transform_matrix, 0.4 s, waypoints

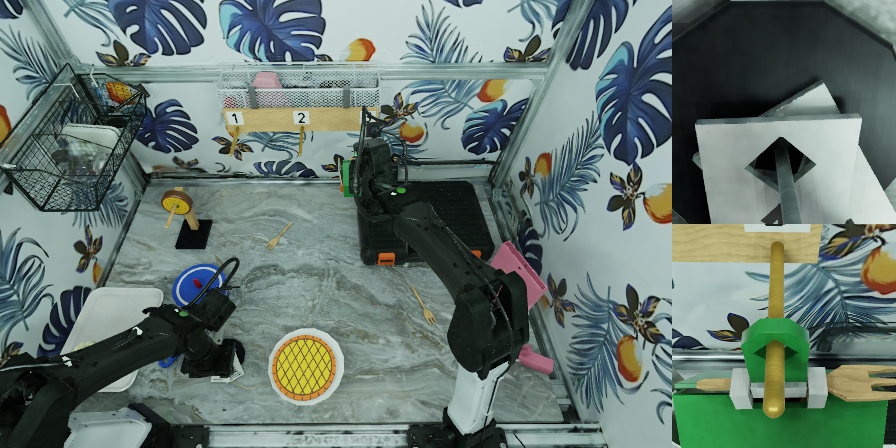R 520 -140 298, 90 -2 -44, -1 -100 2, 47. L 152 202 23, -1 -9 -100, -1 -100 9, 42. Camera -127 -58 898, 63 0 -78, -1 -100 0
right matrix: 0.437 -0.013 0.899 0.520 0.015 -1.000 -0.021 -0.140 0.899 0.023 -0.436 0.298; gripper: 0.047
left matrix: 1.000 -0.010 -0.010 0.152 -0.011 -0.996 -0.089 0.202 -0.009 0.089 -0.996 0.023; gripper: 0.042

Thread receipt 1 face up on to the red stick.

right matrix: 0.438 -0.013 0.899 0.521 0.015 -1.000 -0.022 -0.141 0.899 0.023 -0.437 0.298; gripper: 0.048
left matrix: 1.000 -0.010 -0.012 0.152 -0.011 -0.996 -0.089 0.202 -0.011 0.090 -0.996 0.053; gripper: 0.036
